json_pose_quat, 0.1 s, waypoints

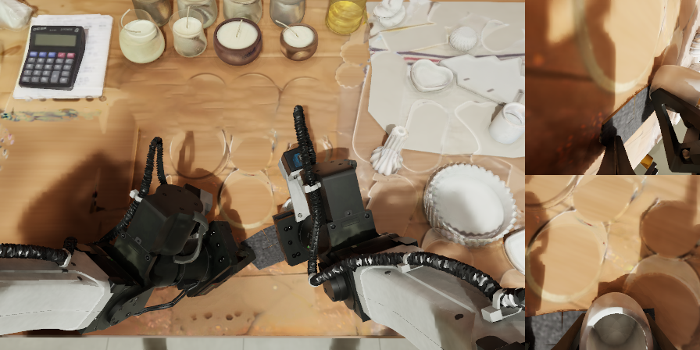R 279 -115 20, 54 25 -80, 38 -92 -3, 49. L 222 -40 12, 27 -68 -68, 26 -63 73, 0. Camera 34 -65 626, 47 0 -88, 0 -100 0
{"right": {"position": [0.279, -0.115, 0.020], "rotation": [0.074, -0.932, -0.180, -0.306], "gripper": 0.049}, "left": {"position": [0.222, -0.040, 0.012], "rotation": [0.392, 0.900, 0.179, 0.074], "gripper": 0.000}}

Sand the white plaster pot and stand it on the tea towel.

{"right": {"position": [0.229, -0.084, -0.003], "rotation": [0.055, -0.945, -0.201, -0.252], "gripper": 0.043}, "left": {"position": [0.212, -0.029, -0.005], "rotation": [0.356, 0.913, 0.192, 0.055]}}
